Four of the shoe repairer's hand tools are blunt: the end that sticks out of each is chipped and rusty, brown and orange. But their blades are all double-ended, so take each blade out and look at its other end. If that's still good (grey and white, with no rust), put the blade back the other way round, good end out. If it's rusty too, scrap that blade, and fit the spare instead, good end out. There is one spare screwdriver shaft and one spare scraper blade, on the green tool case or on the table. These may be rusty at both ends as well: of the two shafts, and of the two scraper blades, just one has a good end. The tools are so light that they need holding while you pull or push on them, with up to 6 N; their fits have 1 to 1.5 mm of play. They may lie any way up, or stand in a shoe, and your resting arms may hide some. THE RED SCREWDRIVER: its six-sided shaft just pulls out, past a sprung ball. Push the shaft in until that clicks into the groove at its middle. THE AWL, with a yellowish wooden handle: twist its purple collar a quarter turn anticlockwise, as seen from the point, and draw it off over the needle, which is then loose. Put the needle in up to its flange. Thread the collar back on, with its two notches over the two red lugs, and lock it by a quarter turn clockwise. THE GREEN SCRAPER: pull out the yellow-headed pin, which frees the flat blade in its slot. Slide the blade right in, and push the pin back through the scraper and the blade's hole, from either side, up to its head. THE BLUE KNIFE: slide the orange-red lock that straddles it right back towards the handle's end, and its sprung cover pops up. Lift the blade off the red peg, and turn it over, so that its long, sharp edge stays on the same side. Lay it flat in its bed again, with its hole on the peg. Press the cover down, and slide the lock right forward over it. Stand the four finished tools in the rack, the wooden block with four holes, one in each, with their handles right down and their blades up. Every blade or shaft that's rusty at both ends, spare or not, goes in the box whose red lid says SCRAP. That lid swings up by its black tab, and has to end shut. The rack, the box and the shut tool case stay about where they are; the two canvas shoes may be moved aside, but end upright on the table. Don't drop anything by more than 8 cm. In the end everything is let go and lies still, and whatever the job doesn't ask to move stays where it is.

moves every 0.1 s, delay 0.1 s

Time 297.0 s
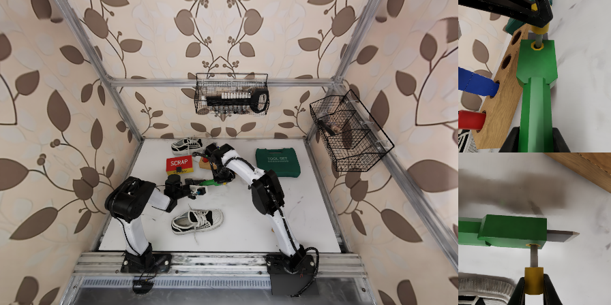C551 R495710365501600503597499523017 L469718370574538555514571431028

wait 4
R498502503501503502490
R497504505501506504490
R497506507501505504490
R499508507500505502490
R499508507500503501490
R498509508
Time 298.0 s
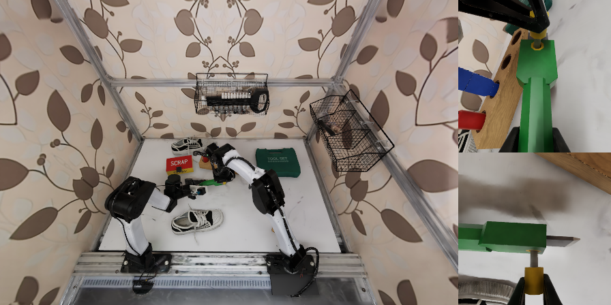C551 R495711367498600503598501521017 L469718370574538555514571431028

R497508508
R497506508
R498505506
R499504505 L501498501
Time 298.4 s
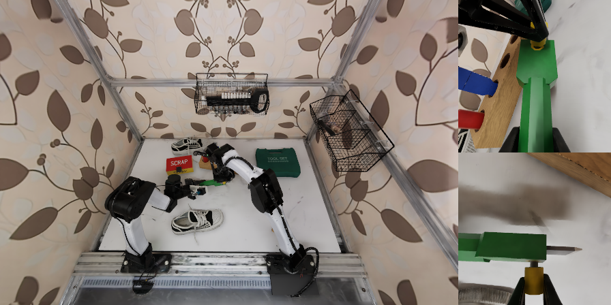C551 R495713368498600503598501520017 L469719370574539555514571431028

R499503504 L501497500
R499503504 L501497500
R499503504 L501497500
R499503504 L501497500
R500503504 L501497500
R500502504 L501497500
R500502503 L501497500
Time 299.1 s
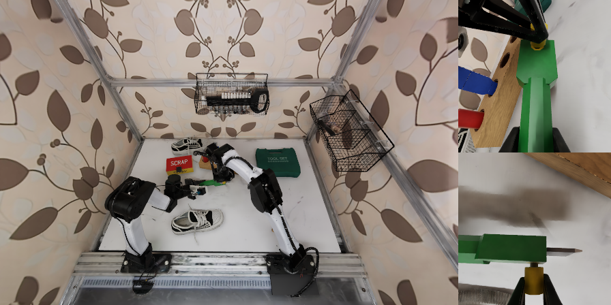C551 R494714369498600503598501520017 L469719370574539555514571431028

R500501503 L501497500
R500501502 L501498500
L501498500
L501498500
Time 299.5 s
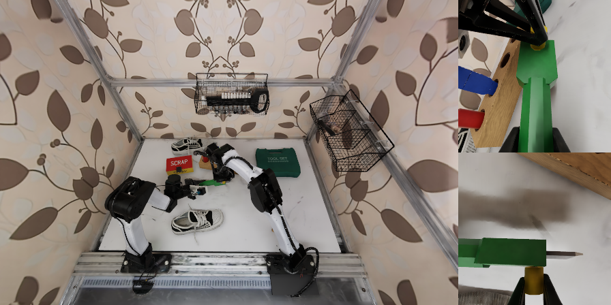C551 R494714369498600503598502519017 L469719370574539555514571431028

L501498500
R500501501 L501498500
R500501502 L501498500
R500501502 L501498500
R500502502 L501498500
R500502502 L501499499
R500502501
R500502501500500500518
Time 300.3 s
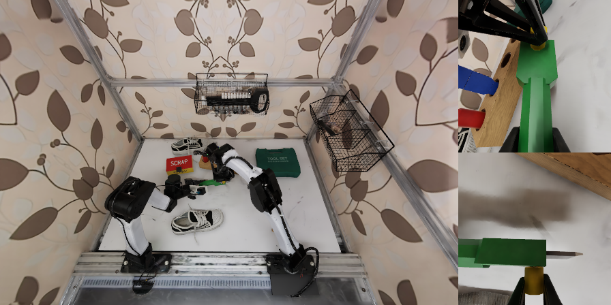C551 R494714370498600503598502519017 L469719371573539556515571431028

R501502501500500500518 L501499499
R501502501500500500516
R501499498 L499504499
R501499498 L499504499
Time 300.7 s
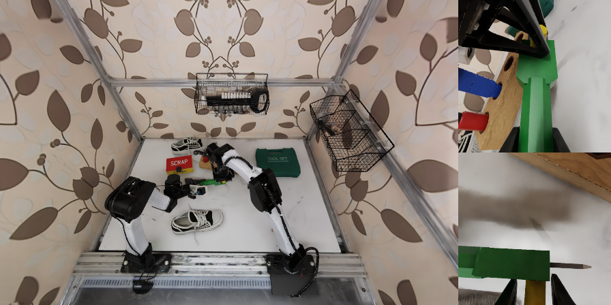C551 R494715370497600504598502519034 L470717371575537555515572433028

L499504499
R502487495 L499504499
R503475492 L499504499
R503463490 L499503499
R503453488 L499504499
R517463482500503500513 L497506501497499501490
R532477475498506499513 L496505501498498501490
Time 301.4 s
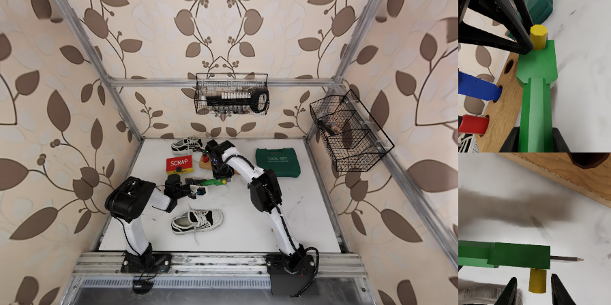C551 R494709371497600505598502519037 L470717370576536554514573433028

R542485471498508499507 L496505501498498501490
R542485478501509501500 L497505501498498501490
R539485483503510503500 L497505501498498501490
R535486484504509504500 L497505501
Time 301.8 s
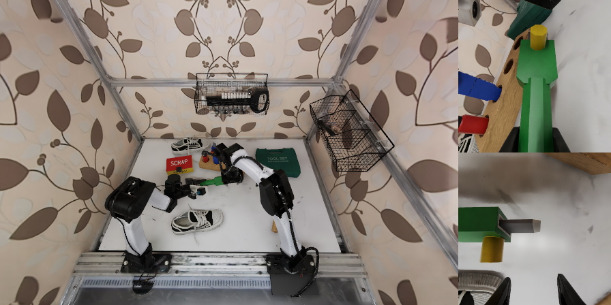C551 R507709362501600500599499511046 L470717370576536554514572432028

R534488483503509503500 L489505499494496500490
R535490483503509503500 L480505498490494498490
R534491483503508503500 L475504496487493497490
R536492482503508503500 L473500496487493495490
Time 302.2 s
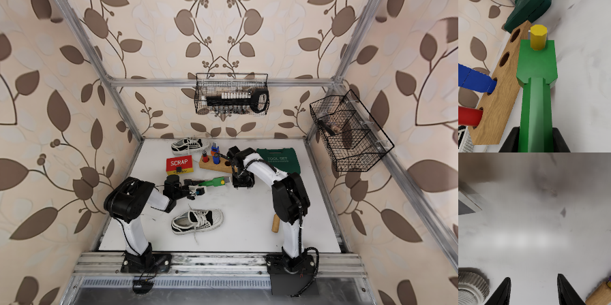C551 R520710357501600500600499501046 L467719370573540555517568428028

R536491481503508503500 L475499494486494494490
R535492482502508502500 L478500491486495494490
R535493481502508502500 L478502490485495494490
R536494481502507502500 L478502489485496494490
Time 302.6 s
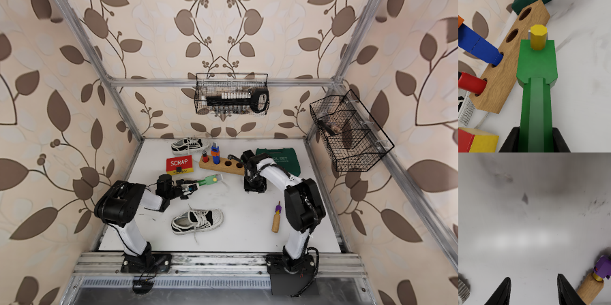C551 R533711352501600500600499490046 L457719370569544557527558423028

R536495479501507502500 L479502489485496493490
R536494479501506502500 L478502488484496493490
R535495480502506502500 L479503487484496493490
R534497479501505501500 L480503487484497493490
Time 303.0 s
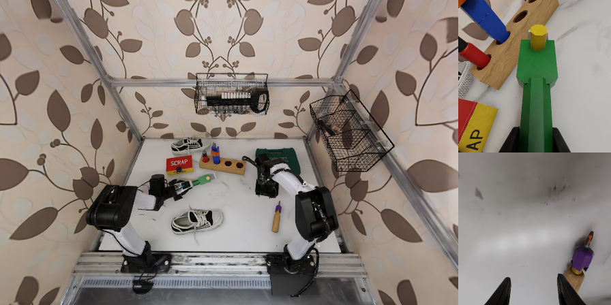C551 R547712347501600500598499479046 L448719368566548557537546419028

R535497478501505501500 L480503488484497493490
R535498479501504501500 L480502488484497492490
R535498479501504501500 L481499491485497492490
R521496485 L477496492484495491490
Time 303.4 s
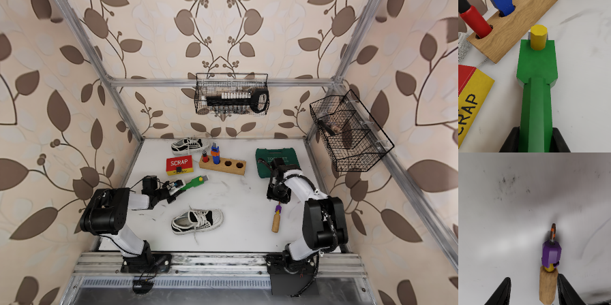C551 R560714341501600499595499469046 L440722365564554555546530416028

R508494490 L473496491483494490490
R499494494501496501500 L470497489481493490490
R496494494501496501500 L470498487479494489490
R496494494501497501500 L484509488485498491490
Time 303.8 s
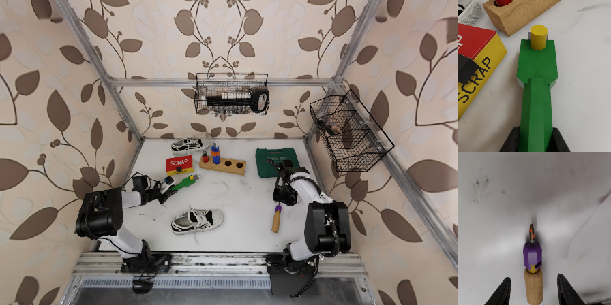C551 R565714340501600499594499466046 L428722364560559553558514419028

R496494493501497501500 L497521489490502492490
R496494494 L508522489494505493490
R496496495 L510515491496505494490
R497499496 L509503495500504496490
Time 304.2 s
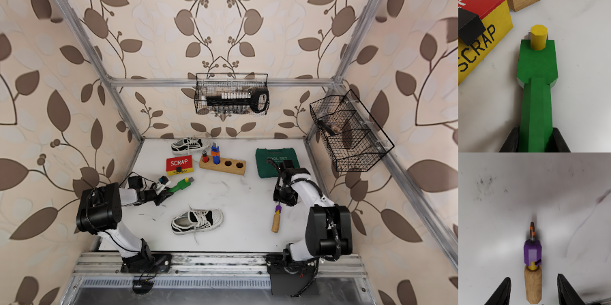C551 R565712339501600501595500468046 L423727363561562549562502421028

R498501497 L508501495501504496490
R499501498 L508501495500504496490
L508501495500504496490
L507501495500504496490
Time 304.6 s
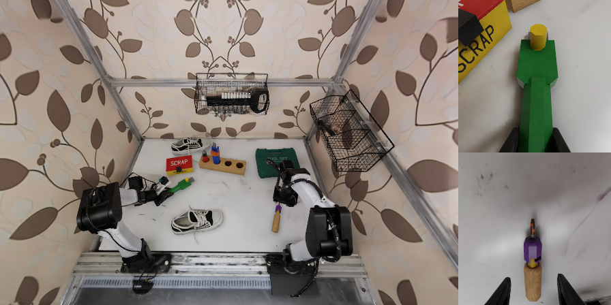C551 R564712339501600500595499469046 L424727363561562549561503421028

L506501496499503497490
L504501497499502498517
L502500498499501499517
L501501498499500500515
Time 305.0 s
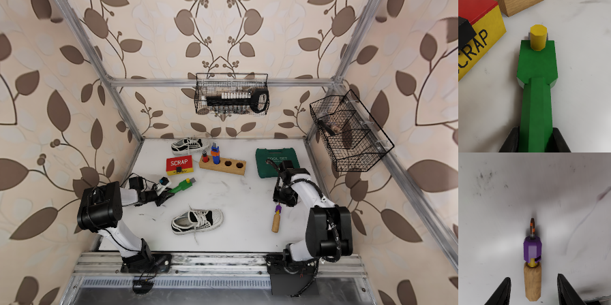C551 R564712338501600500595499469046 L425727362564560548559502419029

L499503498
L498504499
L497504499
L494496496
L491488494
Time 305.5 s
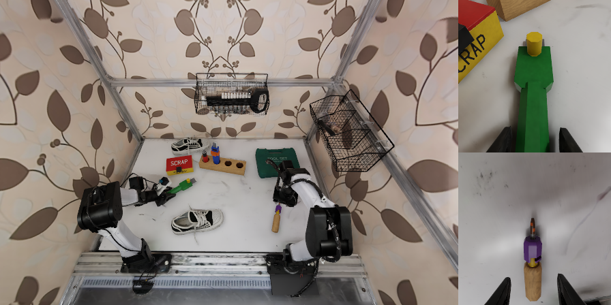C551 R564712338501600500595499469046 L426726362566558547558501418044

L488480493
L486473495
L493474502496499508520
L503477506491500514520
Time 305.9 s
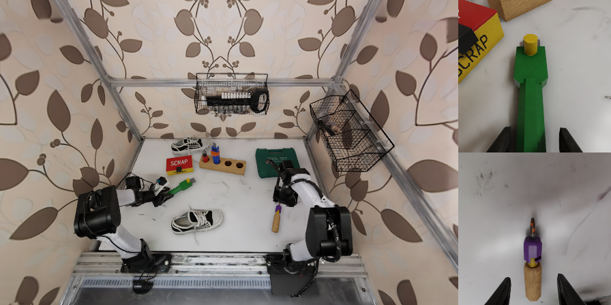C551 R564712338501600500595499469046 L424723359565559547558500419044

L509481509486499520511
L510486508483498522500
L505491506481495524500
L501493505481493525500
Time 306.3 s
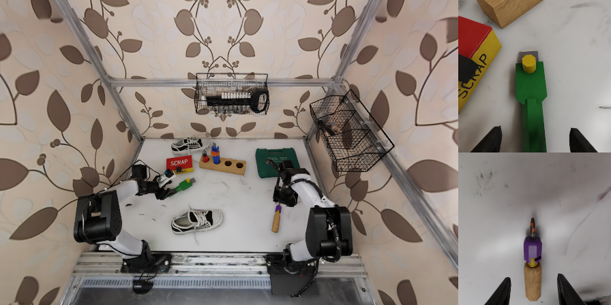C551 R564712338501600500595499469046 L429715364556573538554502416064

L500496504480492526500
L500500503479492526500
L499504502478492526500
L498503501479492527500
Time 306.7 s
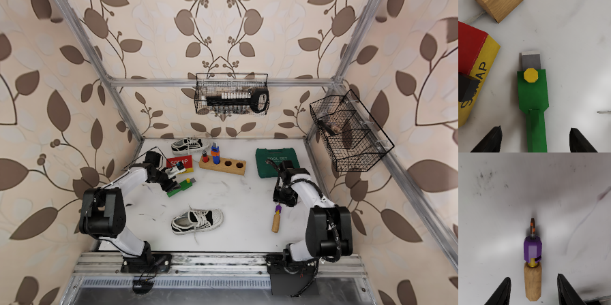C551 R564712338501600500595499469046 L434711368540587528553502415064

L498502500480493527500
L497501500481493528500
L493501496486494521500
L491502495486494520500
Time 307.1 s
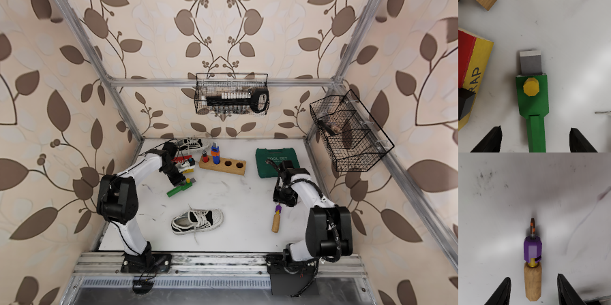C551 R564712338501600500595499469046 L439711372517598511554500416064

L490501494487494519500
L493499500488495519500
L494499498491496515500
L494499495491497514500
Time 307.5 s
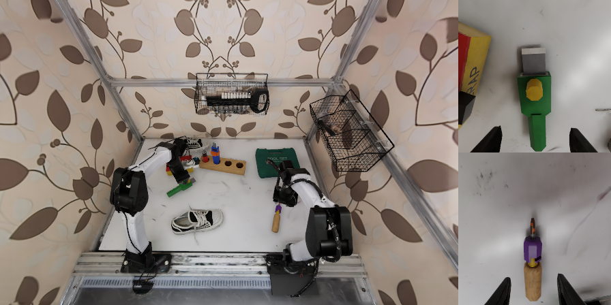C551 R564712338501600500595499469046 L441712373502600501556500417064

L492499495491496514500
L495500499491497515500
L497501499490497516500
L494500496492498513500
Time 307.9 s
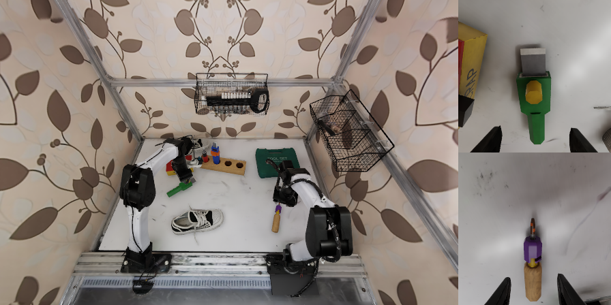C551 R564712338501600500595499469046 L442712374493600494557499418064

L491499494494498510500
L488497492496497508500
L489496495498498506500
L490497498499498505500
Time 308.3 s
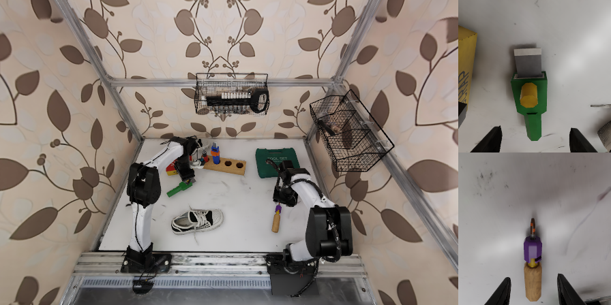C551 R564712338501600500595499469046 L443713373488599489557498418064

L491497499499498505500
L493497499500498504500
L495499500
L497501499
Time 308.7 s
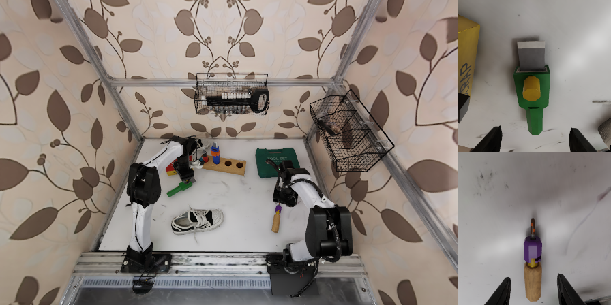C551 R564712338501600500595499469046 L441712373485598489558500419064

L498501499
hold
hold
hold
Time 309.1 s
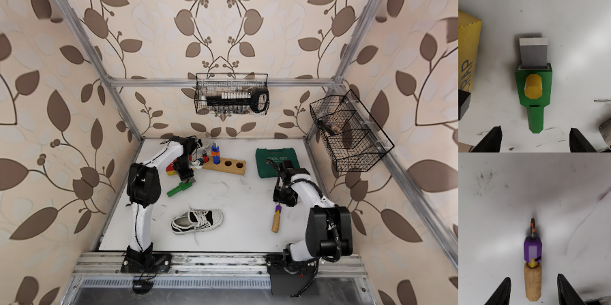C551 R564712338501600500595499469046 L441712373484598489558500419064

hold
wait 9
L499515502499499500500
L498530503498497500500
L498536504498497501500
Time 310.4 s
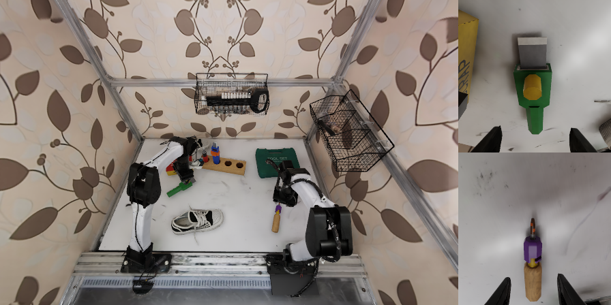C551 R564712338501600500595499469046 L441714372483598488559500419064

L497534504499497500500
L498526505
L498520506503498499500
L499519506503498499500
